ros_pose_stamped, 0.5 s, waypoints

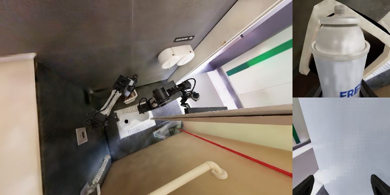R -106 -523 834, -87 -48 -10, -48 87 2, 93. L 301 -85 369, -2 14 -99, -78 -62 -7, 52. Camera -62 -25 1435, 19 -23 -95, -32 -94 16
right_pose: {position: {x: -0.1059, y: -0.5233, z: 0.8339}, orientation: {x: 0.194, y: -0.715, z: 0.159, w: 0.652}}
right_gripper: {position: 0.0929}
left_pose: {position: {x: 0.3009, y: -0.0852, z: 0.3689}, orientation: {x: -0.900, y: 0.431, z: 0.040, w: 0.056}}
left_gripper: {position: 0.0520}

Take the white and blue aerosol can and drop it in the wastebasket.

right_pose: {position: {x: -0.1059, y: -0.5232, z: 0.8338}, orientation: {x: 0.194, y: -0.715, z: 0.159, w: 0.652}}
right_gripper: {position: 0.0940}
left_pose: {position: {x: 0.2945, y: -0.0649, z: 0.3238}, orientation: {x: -0.900, y: 0.431, z: 0.038, w: 0.055}}
left_gripper: {position: 0.0108}
